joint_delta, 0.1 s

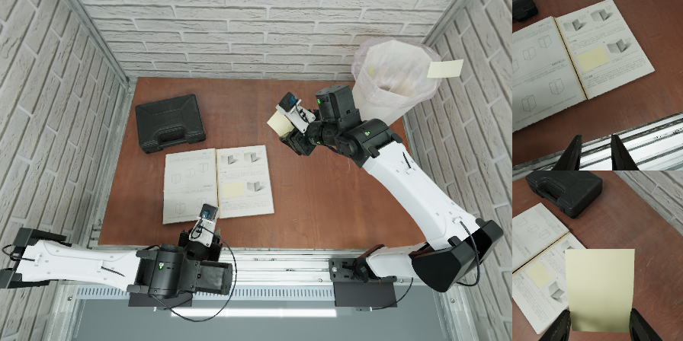R joints 31 87 84 -44 -13 -19, 343 -62 261, 46 52 -72, 79 -60 7, 50. L joints -95 54 48 -74 -39 -73, 90 145 172, 61 -20 -77, -32 -95 -1, 29. Camera -12 37 844, 38 -1 -92, 0 -100 2

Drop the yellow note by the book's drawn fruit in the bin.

R456488505496529535494 L500500500500500500501
